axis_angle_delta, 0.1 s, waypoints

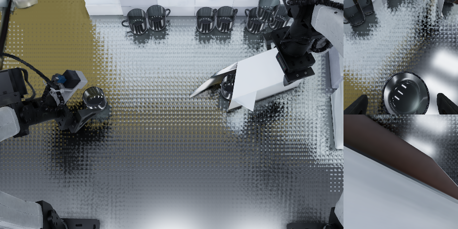R 399 -214 63, -4 8 -100, -94 -35 1, 86. L 319 258 51, 48 -69 -55, -83 -56 -2, 83. Camera -9 16 852, 34 4 -94, 2 -100 -4

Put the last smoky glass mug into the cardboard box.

right position: 0.0 -0.1 0.0; rotation: 0.99 0.10 -0.09 0.2; gripper: 8.1
left position: 0.1 -0.5 -2.5; rotation: 0.29 0.90 0.32 2.8; gripper: 7.5
